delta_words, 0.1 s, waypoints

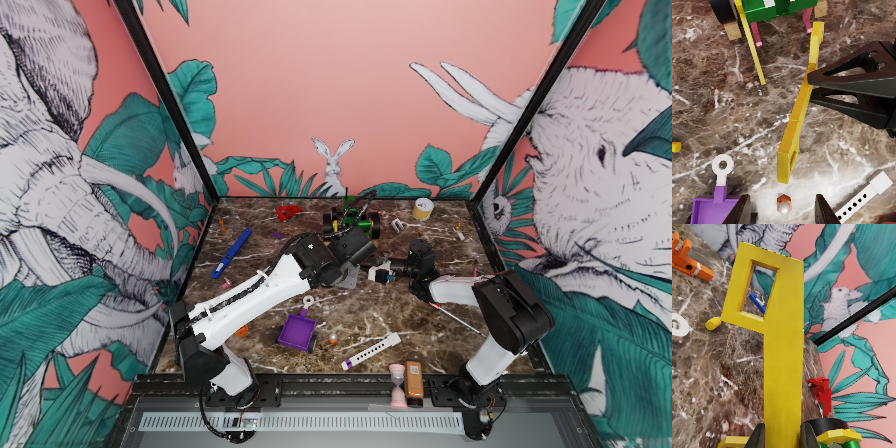R 79 713 432, -98 10 19, 5 -74 68, 18. L 21 629 356, 13 87 48, 97 -3 -23, 35. Camera 880, 1 77 63, 100 -2 0

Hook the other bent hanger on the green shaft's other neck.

R left 21 up 32 near 13 tipaway 19 ccw 8 tipleft 4 close 18 L right 0 tipaway 0 open 1
